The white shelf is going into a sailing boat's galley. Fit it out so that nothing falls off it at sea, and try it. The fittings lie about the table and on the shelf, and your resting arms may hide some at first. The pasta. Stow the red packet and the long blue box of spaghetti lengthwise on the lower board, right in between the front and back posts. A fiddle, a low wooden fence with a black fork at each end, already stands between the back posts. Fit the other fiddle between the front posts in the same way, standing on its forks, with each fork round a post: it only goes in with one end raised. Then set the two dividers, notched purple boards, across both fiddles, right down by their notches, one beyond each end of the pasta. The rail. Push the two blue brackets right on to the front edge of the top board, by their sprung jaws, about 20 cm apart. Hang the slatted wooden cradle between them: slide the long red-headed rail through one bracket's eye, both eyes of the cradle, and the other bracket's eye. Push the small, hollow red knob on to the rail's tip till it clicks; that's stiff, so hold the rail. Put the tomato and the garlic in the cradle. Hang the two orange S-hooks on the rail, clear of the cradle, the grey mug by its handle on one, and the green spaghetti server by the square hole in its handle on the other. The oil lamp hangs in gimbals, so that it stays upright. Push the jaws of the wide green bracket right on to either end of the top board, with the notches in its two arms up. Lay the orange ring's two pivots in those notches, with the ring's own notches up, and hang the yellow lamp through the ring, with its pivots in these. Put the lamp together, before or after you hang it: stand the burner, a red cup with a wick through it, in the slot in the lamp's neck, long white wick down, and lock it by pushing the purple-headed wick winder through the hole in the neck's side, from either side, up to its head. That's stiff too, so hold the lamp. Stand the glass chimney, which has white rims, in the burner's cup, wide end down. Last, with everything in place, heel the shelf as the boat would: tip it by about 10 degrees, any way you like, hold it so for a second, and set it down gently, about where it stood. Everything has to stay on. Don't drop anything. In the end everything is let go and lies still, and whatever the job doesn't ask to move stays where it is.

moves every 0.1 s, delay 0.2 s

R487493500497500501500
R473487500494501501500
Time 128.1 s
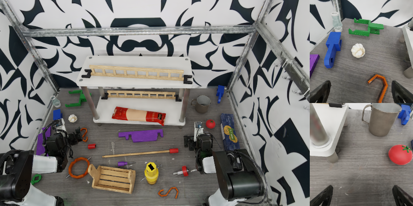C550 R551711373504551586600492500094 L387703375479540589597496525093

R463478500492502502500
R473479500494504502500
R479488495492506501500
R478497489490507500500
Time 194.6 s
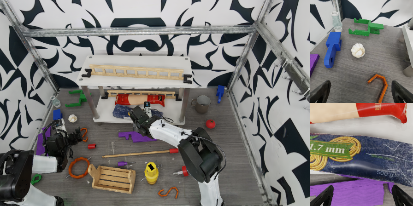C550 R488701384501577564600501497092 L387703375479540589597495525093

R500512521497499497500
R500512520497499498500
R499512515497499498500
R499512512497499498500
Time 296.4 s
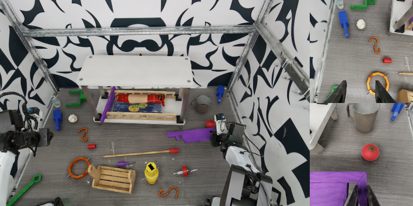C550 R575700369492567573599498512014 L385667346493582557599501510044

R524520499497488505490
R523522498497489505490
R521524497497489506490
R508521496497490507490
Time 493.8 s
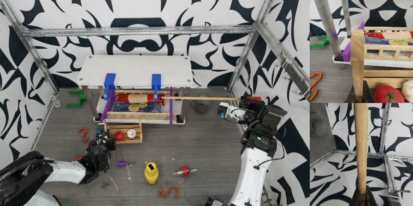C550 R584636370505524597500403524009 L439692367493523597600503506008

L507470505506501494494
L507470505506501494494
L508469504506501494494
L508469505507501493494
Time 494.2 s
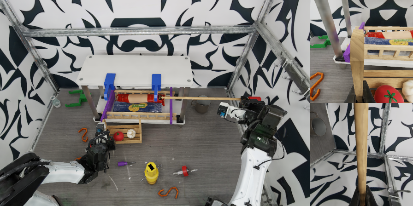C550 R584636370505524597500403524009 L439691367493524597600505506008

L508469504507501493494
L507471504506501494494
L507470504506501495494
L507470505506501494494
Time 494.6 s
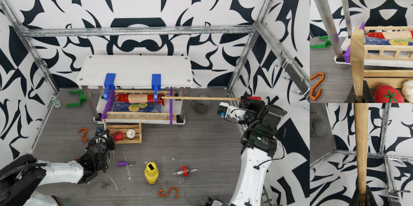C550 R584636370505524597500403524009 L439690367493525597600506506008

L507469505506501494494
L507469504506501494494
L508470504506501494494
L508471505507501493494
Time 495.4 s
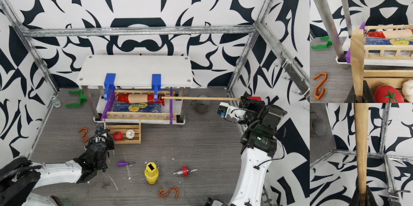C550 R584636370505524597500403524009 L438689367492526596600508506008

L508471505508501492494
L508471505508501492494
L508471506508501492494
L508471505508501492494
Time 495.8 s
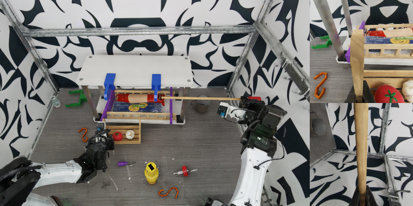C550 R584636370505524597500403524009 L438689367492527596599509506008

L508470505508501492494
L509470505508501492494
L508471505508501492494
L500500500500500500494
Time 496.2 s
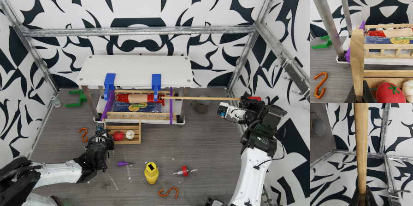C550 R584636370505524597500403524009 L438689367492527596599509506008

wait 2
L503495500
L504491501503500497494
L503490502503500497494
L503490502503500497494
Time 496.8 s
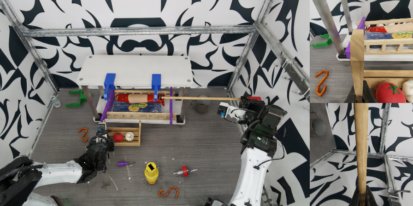C550 R584636370505524597500403524009 L438692366492529595599511505008

L503490502503500497494
L503490502503500497494
L503490502503500496494
L503490502503500496494
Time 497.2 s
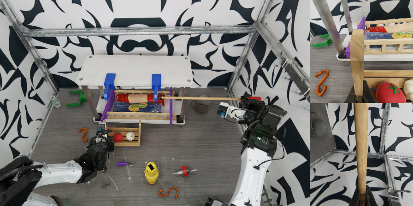C550 R584636370505524597500403524009 L438692366492529595599512505008

L504490502503500496494
L506482503505501494494
L510468506509501490494
L511460507511501488494
L511461507511501488494
L510463508511500489494
L509468507509500490494
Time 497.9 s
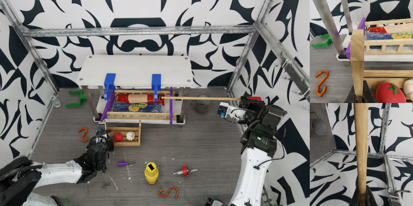C550 R584636370505524597500403524009 L438690366492528596599510505008

L508471506508500491494
L508471506508500491494
L507472506508500491494
L507472505508500491494
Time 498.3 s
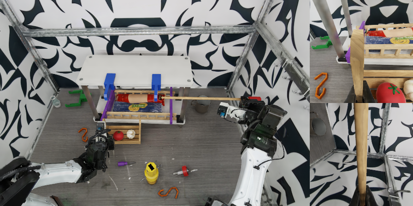C550 R584636370505524597500403524009 L438689367492527596599509505008

L507472505508500491494
L507472505508500491494
L507472505508500491494
L507472505508500491494
L507475505507500492494
L505482503506500493494
L503491501503500496494
L502497500
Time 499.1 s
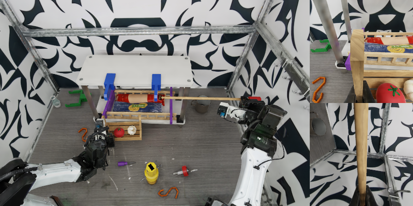C550 R584636370505524597500403524009 L440683368494522597600503506008

hold
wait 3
L514486493501506499494
L527474486501511500494
L538463481500516500494
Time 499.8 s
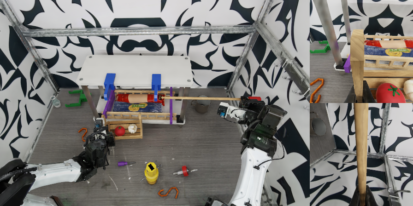C550 R584636370505524597500403524009 L441682368495521598600501505008

L541462479499518501494
L541469479497519504494
L540479478496519507494
L541482478495520509494
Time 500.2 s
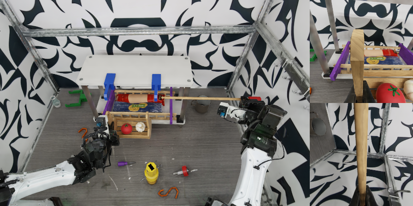C550 R584636370505524597500403524009 L453664362512514598599494489008

L542480477496520509494
L542476477497521508494
L542473477498521507494
L529486484498515507494
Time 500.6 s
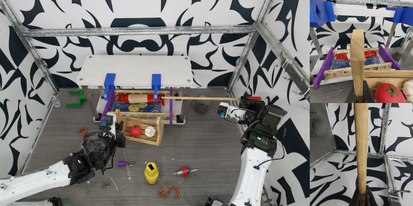C550 R584636370505524597500403524009 L467654355529516594596496471008

L516499490498510507494
L506510496497505507494
L503512498498504507494
L503508498498504505494
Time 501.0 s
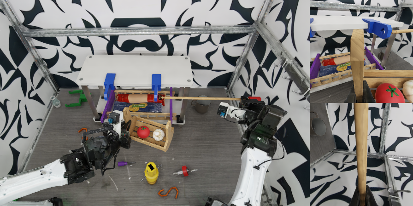C550 R584636370505524597500403524009 L473648351539517591592497461008

L504506498499503504494
L503505499499503504494
L503504499500503503494
L503504499500503503494
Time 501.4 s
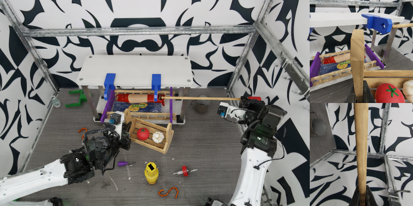C550 R584636370505524597500403524009 L473650351539519590592498461008

L503503499500503503494
L503503499500503503494
L503503499500503503494
L503503499500503503494
L503503499500503503494
L503503499500502502494
L501503500
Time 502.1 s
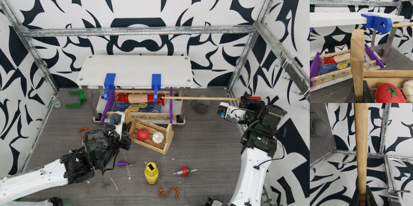C550 R584636370505524597500403524009 L474650351540519590592499460008

L501502500
L500503500
L500502501
L500502501
L500502500
L500503500
L500502501
L500502501
L500503501
R498500501 L500502500
R496500502 L500502501
R495500503 L500502501
R494499504 L500502501
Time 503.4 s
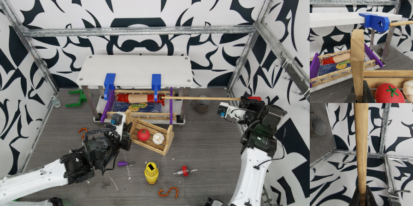C550 R583636371505524597500403524009 L474650351541519589591500459008

R494499504 L500503500
R494499504500500501492 L500502500
R496499503 L500502500
R499498502 L500502501
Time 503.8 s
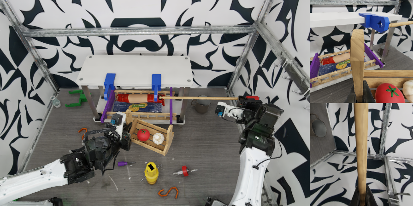C550 R581636372505525597499403525009 L474650351541519589591500459008

L500502501
L500502501
L500502500
L500502500
L500503500
L500502501
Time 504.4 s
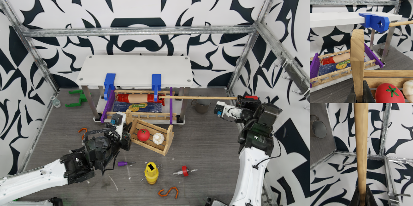C550 R581637372505525597500403525009 L474650351541519589591500459008

L500502500
L500502500
L500502500
L500502501
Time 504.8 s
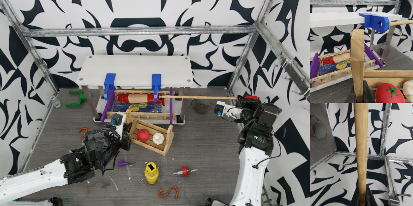C550 R581637372505525597500403525009 L474650351541519589591500459008

L500502501
L500502500
L500502500
L500502500
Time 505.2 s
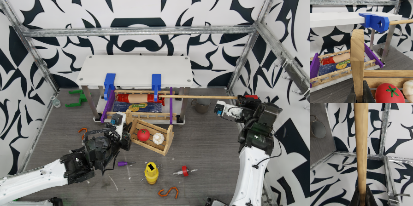C550 R581636372505524597500403524009 L474650351541519589591500459008

R500500499 L500502501
R500500498 L500502500
L500502500
L500502500
L500502500
L500502500
L500502500
L500502500
R499500499 L500502501
R498500499 L500502501
R498500499 L500502500
L501502500
L500502500
L500502500
L500502500
L500502500
L500502501
L500502501
L500502500
R498501500 L501502500
R496501500 L501502500
R494501500 L500502500
R493502500 L500502500
R494503500 L500502500
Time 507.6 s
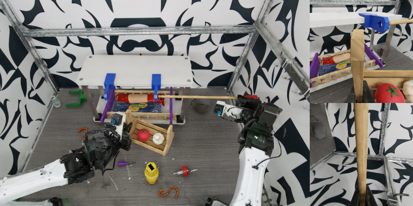C550 R580635372504524597500403524009 L474650351541519589591500459008

R494504501 L500502500
R493505501 L500502501
R493506501 L500502501
R495506500 L500502500
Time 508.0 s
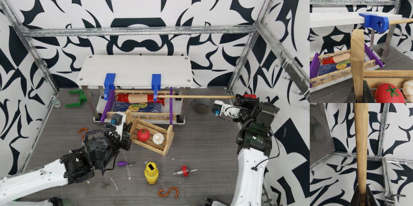C550 R578635372505523597498403524009 L474650351541519589591500459008

R497506500 L501502500
R498507500 L500502500
R498507500 L500502500
R498507500 L500502500
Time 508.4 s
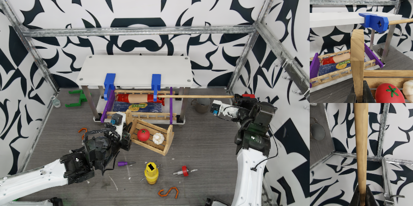C550 R577634372505523597498403523009 L474650351541519589591500459008

R498507500 L500502500
R498507500 L500502500
R498507500 L500502500
R499505501 L500502500
R500503501 L500502501
L500502500
L500502500
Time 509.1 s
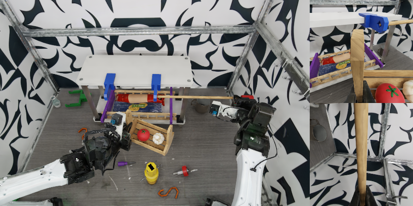C550 R577636372505524597500403524009 L474650351541519589591500459008

L500502500
L500502501
L500502500
L500502500
L500502500
L490503501499495501494
L479504501499489501494
L469505501498484500494
L462504500498481499494
L460504499498479499494
L460506499498479499494
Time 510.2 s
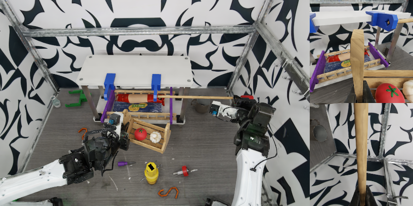C550 R577636372505524597500403524009 L468650351531520593595501468008

L461508503498479500494
L461509507498479500494
L469508516499484500494
L477506521499488500494
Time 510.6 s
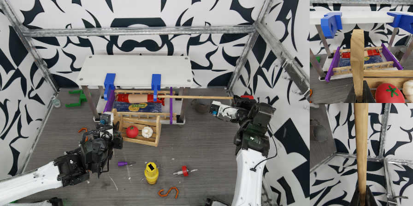C550 R577636372505524597500403524009 L459650352515521597599500485008

L485505522499492500494
L495504515500495500494
L501499513
L503495512
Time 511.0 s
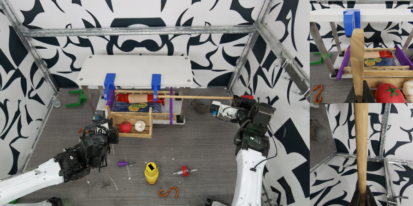C550 R577636372505525597500403525009 L453653358504523597600502496008

L501493514
L502492513
L503491513
L504491512
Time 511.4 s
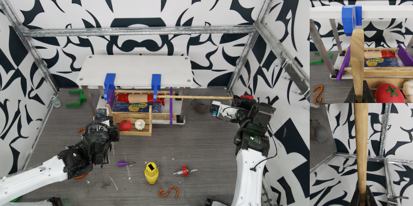C550 R577636372505525597500403525009 L452654361503523597600502496008

L503491512
L503492509
L503492507
L503492505
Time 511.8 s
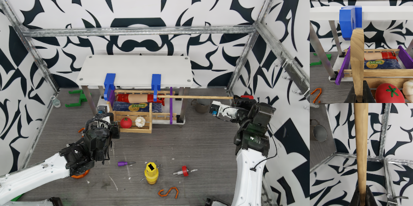C550 R577636372505524597500403525009 L453654363503523597600502496008

L502492504
L502492504
L501492504
L501492504
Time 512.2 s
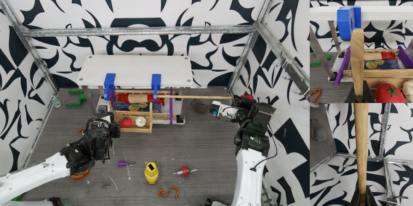C550 R577636372505524597500403524009 L453654364504523597600501496008

L501492504
L501492504
L501492504
L501493503
L501495502
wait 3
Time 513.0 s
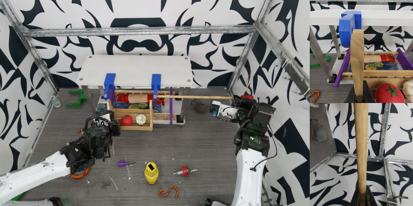C550 R577636372505524597500403524009 L453652364504521598600500496008

hold
L500500507
L500500514
L500499512
L502499512
L503498510
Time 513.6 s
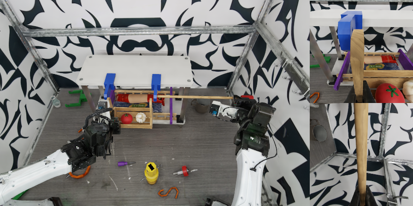C550 R577636372505524597500403524009 L453652368502522598600500498008

L503498511
L502498508
L502499506
L502498507
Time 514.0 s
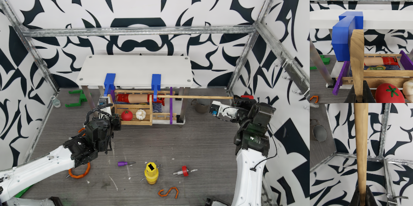C550 R577636372505524597500403524009 L453652371503522598600500497008

L502498508
L502498509
L502498507
L502498504
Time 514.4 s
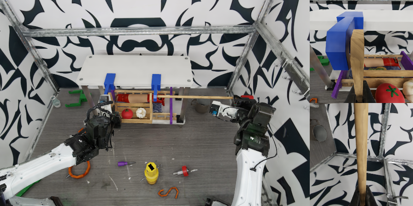C550 R577636372505524597500403524009 L453652374503522598600501497008

L502498502
L502498500
L502498500
L501498500
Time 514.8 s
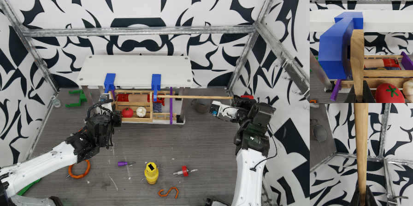C550 R577636372505524597500403524009 L453652375503522597600500497008

L501498500
L501498500
L501498500
L501498500
L501498500
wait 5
R498500500
R496500500
R494500500
R494499499
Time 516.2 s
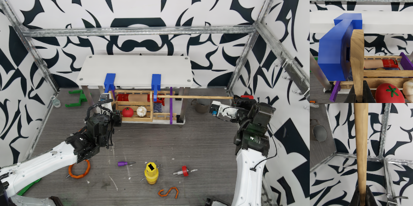C550 R576636372505525597500403525009 L454652375504522598600500496008

R494499499
R494499498
R493498498
R494497497
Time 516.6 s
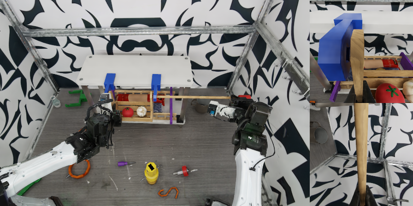C550 R574637373503525597500403525010 L454652375504522598600500496008

R494497497
R494498497
R496497496
R498497496
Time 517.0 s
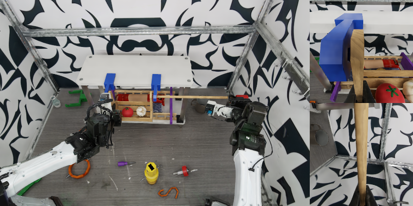C550 R572637373503525597500403525010 L453652375504522598600500496008

R500497496
R500497496
R500497497
R500497497
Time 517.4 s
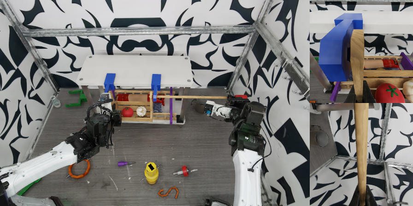C550 R571637373504525597500403525010 L453652375504522598600500496008

R500497497
R500497496
R500497497
R501498497
R500499497
R500499497
R500499497
R500498497
R500498498
R500499498
R500499498
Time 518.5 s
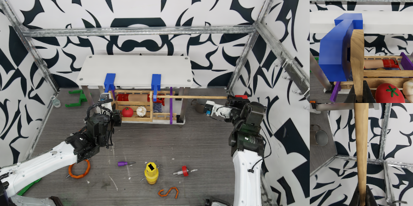C550 R571636373504525597500403525010 L453652375504522598600500496008

R500499498
R500499498
hold
hold
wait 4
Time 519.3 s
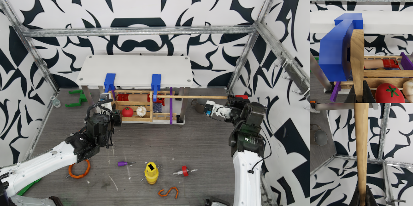C550 R571636372504524597499403524010 L453652375504522598600500496008

hold
L502500500
L505500499
L505500499
L504500500
L502501500
L502501500
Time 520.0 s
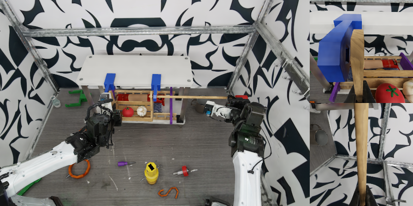C550 R571636372505524597500403524010 L454651375504521598600500496008

L502501500
hold
L502501500
hold
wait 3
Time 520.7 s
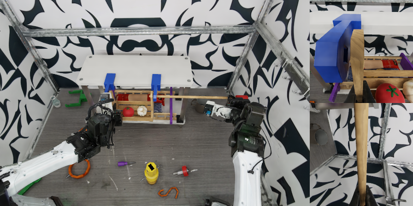C550 R572636372505524597500403525010 L454651375503521598600500497008

R497500501500499501509
R495500501
R493501501
R492501501
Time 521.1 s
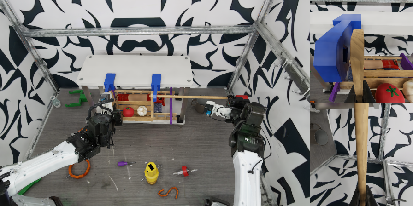C550 R572636372505524597500403525010 L454651375503521598600500497008

R490501501
R488501502
R488500502500497502500
R488500501501496502500
